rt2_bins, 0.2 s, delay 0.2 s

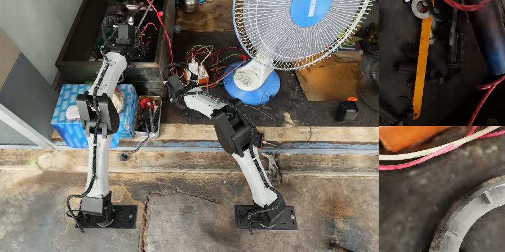R 483 -20 14, 54 -17 -82, -29 -96 1, 24. L 643 202 129, 66 -9 -75, 70 -28 66, 65. Camera -109 -33 855, 49 2 -87, 1 -100 -2

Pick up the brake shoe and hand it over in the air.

0 128 128 128 128 128 128 214 128 128 128 128 128 128 78
